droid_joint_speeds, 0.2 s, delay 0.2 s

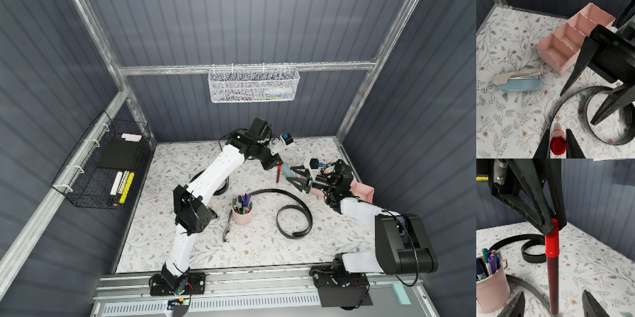R joints 1 80 33 38 -60 -10, 340 -158 212, 48 87 -8, 87 -48 2, 52. L joints -40 123 132 -58 26 26, 363 -106 267, 15 -71 -68, -97 -22 1, 14. Camera -121 69 871, 64 -1 -76, -4 -100 -2

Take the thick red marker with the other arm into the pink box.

[0.26, 0.14, 0.12, 0.00, 0.28, -0.05, 0.51, 0.00, 0.00, -0.02, 0.01, 0.01, 0.02, 0.92]
